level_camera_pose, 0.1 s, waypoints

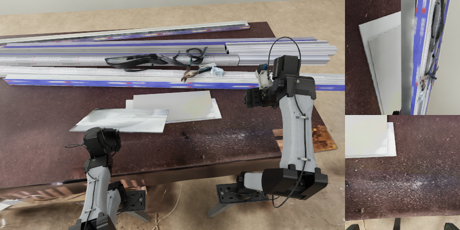R 312 601 446, -3 88 48, 100 0 6, 76. L -261 767 405, 7 52 85, -3 -85 53, 4. Camera 970, -1 84 53, 100 1 0
R578650361497588548600500506076 L435692351507552585497415553004

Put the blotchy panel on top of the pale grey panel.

R578650361498588548600499506076 L439692358493551585495414551000
